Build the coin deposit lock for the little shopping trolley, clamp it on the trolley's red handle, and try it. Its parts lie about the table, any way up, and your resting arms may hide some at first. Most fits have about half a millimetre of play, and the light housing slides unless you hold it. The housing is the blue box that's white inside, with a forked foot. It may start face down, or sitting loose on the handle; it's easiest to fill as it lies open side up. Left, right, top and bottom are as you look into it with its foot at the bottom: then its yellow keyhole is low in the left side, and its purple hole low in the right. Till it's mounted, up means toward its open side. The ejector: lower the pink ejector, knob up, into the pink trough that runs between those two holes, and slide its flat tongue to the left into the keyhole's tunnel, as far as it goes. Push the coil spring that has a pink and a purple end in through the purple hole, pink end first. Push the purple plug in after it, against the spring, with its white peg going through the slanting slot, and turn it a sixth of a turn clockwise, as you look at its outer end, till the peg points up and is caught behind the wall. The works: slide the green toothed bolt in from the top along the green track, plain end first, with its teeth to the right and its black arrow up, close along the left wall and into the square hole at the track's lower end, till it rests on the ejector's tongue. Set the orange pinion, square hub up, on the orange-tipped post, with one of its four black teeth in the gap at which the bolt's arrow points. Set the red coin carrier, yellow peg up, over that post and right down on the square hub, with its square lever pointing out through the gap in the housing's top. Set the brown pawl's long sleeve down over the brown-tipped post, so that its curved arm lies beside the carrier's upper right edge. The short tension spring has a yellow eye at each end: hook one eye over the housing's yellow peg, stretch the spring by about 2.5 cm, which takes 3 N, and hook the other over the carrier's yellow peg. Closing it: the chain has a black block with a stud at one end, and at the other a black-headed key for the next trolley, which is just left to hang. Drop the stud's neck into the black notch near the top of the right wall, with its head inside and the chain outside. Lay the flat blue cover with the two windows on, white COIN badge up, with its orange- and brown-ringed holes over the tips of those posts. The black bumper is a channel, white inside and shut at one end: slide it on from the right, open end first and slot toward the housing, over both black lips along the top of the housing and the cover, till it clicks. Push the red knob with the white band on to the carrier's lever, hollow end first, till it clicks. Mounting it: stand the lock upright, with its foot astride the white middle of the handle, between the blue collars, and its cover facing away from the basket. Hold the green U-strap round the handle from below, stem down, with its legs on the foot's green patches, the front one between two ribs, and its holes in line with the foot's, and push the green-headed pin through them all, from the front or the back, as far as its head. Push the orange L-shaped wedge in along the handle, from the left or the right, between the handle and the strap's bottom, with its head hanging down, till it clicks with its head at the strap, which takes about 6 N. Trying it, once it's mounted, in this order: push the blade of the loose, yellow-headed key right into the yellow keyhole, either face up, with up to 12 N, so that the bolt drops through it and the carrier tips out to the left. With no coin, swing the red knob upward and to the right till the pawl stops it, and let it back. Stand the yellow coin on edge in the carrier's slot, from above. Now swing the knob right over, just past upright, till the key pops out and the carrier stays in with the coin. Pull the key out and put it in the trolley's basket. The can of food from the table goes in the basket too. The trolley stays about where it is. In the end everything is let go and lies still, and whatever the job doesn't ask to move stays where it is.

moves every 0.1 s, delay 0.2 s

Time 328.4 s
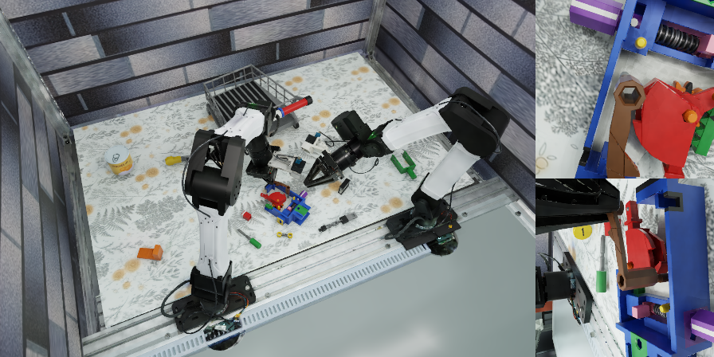C554 R524718402420545461534588532020 L501723408525597493464503407009

L504508498
L502506500499499499500
L501503501500498498500
L501503501
L502503501
L502503501
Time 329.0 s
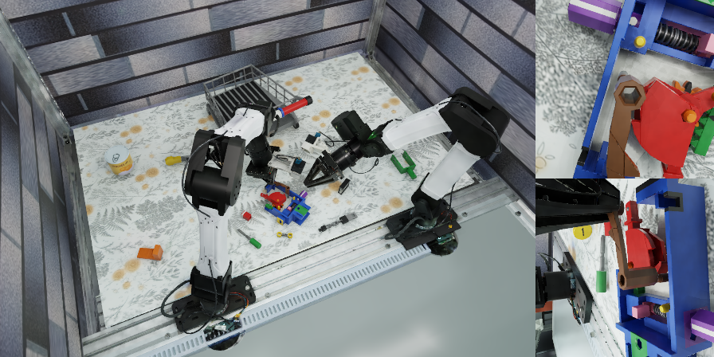C554 R524718402420545461534588532020 L501723408525597493464503407009

L503504500
L503504500
L502504500
L502503501
L501503501
